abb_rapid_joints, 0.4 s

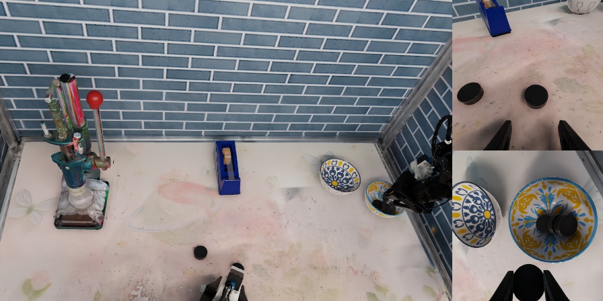R joints -20 119 102 -56 -16 15, 457 -428 112, 37 16 -92, -50 -80 -34, 33. L joints -55 110 25 59 -25 -11, 284 23 28, 81 -43 -40, -47 -88 -1, 52. Camera 3 194 888, 61 -19 -77, -12 -98 14
T_ROB_R: MoveAbsJ [-20.0,119.0,102.3,-55.7,-16.3,15.4], vmax, fine, tool0;
T_ROB_R: g_MoveTo 32.8;
T_ROB_L: MoveAbsJ [-55.0,109.7,25.0,58.8,-24.8,-11.1], vmax, fine, tool0;
T_ROB_L: g_MoveTo 51.9;

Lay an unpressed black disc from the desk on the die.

T_ROB_R: g_MoveTo 20.3;
T_ROB_L: MoveAbsJ [-53.7,113.3,28.7,59.1,-23.6,-10.5], vmax, fine, tool0;
T_ROB_L: g_MoveTo 51.8;
